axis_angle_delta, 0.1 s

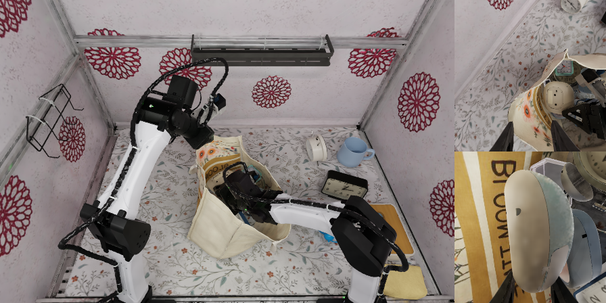R 340 80 108, 57 53 -64, -42 -48 -77, 38. L 410 118 321, 49 -35 -80, -75 -63 -18, 41. Camera -128 62 891, 64 -1 -77, -1 -100 0

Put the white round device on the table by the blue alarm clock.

right position: -1.6 -0.6 0.1; rotation: -0.46 0.81 0.36 2.4; gripper: 2.5
left position: 0.0 0.0 0.0; rotation: -0.06 -0.56 0.82 0.1; gripper: 4.1
